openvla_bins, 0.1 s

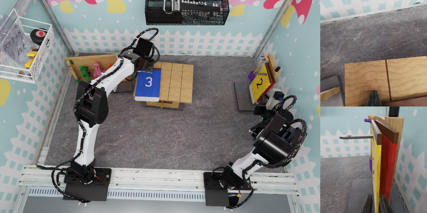R 484 -47 907, 13 -81 57, 99 11 -6, 11. L -72 -211 1005, 12 -14 98, 98 18 -9, 0. Camera 922, 0 -48 -87

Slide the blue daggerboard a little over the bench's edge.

128 128 128 128 128 128 28 128 129 127 128 128 127 0
